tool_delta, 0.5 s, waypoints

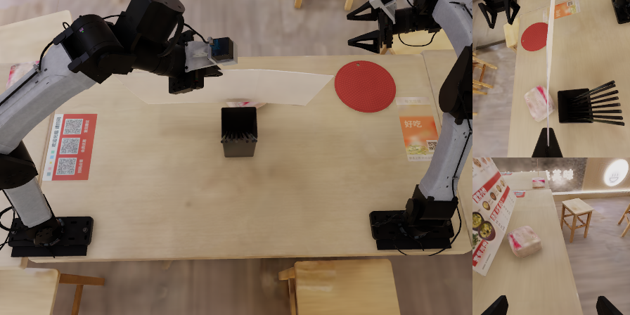R 292 741 649, -94 34 8, 8 0 100, 79. L -38 604 423, 69 68 24, 2 32 -95, 1. Camera 940, 0 93 38, 100 0 0

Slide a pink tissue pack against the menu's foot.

R500500500500500500501 L496483495490503490499
